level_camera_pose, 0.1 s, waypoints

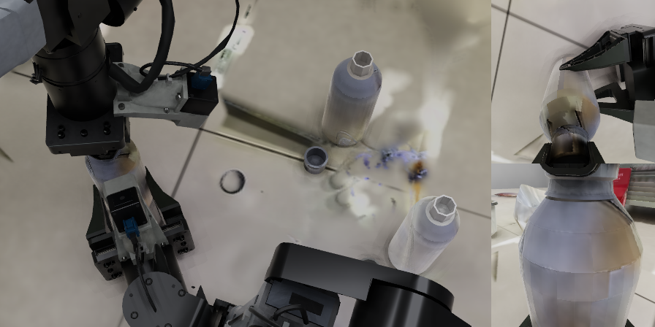R -136 699 295, -35 3 93, 93 -2 35, 54. L -140 598 301, -1 100 -2, 9 -2 -100, 26. Camera 751, 0 91 42, 100 0 0
R466675324465503593593498535054 L465650325499600498509498400026

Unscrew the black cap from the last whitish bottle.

R466675324465504594594498535014 L465648326500600498578499438000
